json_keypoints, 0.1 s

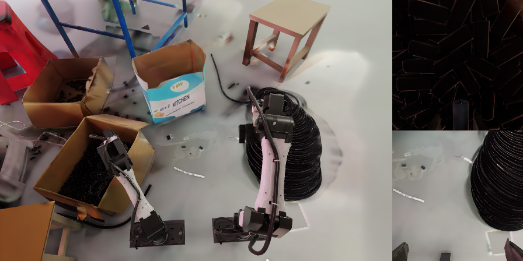R 274 -219 494, 47 -1 -88, -2 -100 0, 92. L 461 440 34, 19 11 -97, 49 -87 0, 30. Camera -149 1 1165, 56 -1 -83, -5 -100 -2
{"right": {"points": [217.0, -217.3, 599.7, 274.8, -162.7, 493.9, 272.4, -274.5, 494.0]}, "left": {"points": [437.3, 426.5, 151.4, 472.7, 417.9, 34.5, 448.6, 461.3, 34.5]}}

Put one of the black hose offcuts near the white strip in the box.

{"right": {"points": [216.9, -217.3, 599.9, 274.9, -162.7, 494.1, 272.5, -274.5, 494.2]}, "left": {"points": [438.4, 426.7, 157.0, 475.3, 419.0, 40.3, 450.9, 462.7, 40.5]}}
